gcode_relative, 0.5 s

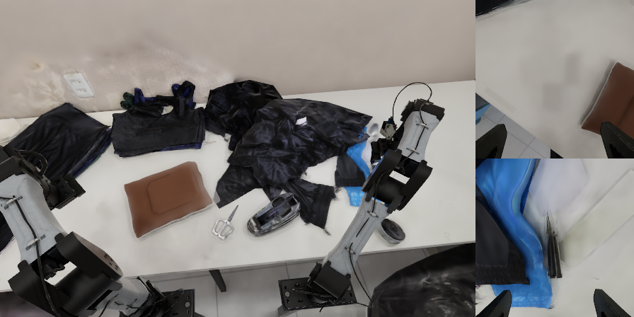R 366 -548 96, 3 -4 -100, -18 -98 3, 79. L 252 452 212, 24 21 -95, 66 -75 0, 89. Camera -82 -14 837, 57 -3 -82, -9 -100 -3

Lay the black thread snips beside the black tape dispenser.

T1 G91 G1 X0.1 Y-2.5 Z-7.5 A0.1 B-0.2 C0.4 S79.8
T2 G91 G1 X0.0 Y0.0 Z0.0 A0.0 B0.0 C0.0 S89.7
